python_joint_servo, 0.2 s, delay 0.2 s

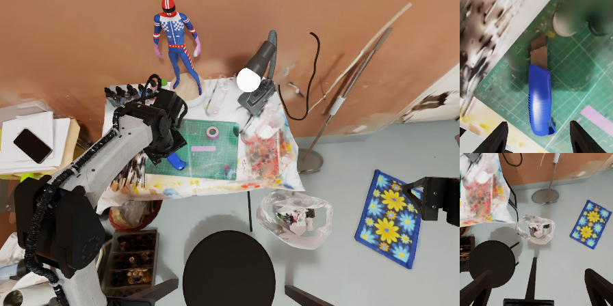R joints -12 77 98 -84 -7 -12, 277 -348 313, 47 3 -88, 3 -100 -1, 94. L joints -15 126 103 -60 -10 -56, 443 221 63, 15 13 -98, 66 -75 0, 63. Camera 156 14 712, 41 2 -91, 5 -100 0
right.servo_j([-0.212, 1.345, 1.712, -1.464, -0.124, -0.207])
right.gripper.move(0.094)
left.servo_j([-0.263, 2.192, 1.791, -1.055, -0.173, -0.977])
left.gripper.move(0.063)

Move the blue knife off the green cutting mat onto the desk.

left.servo_j([-0.262, 2.214, 1.800, -1.049, -0.172, -0.984])
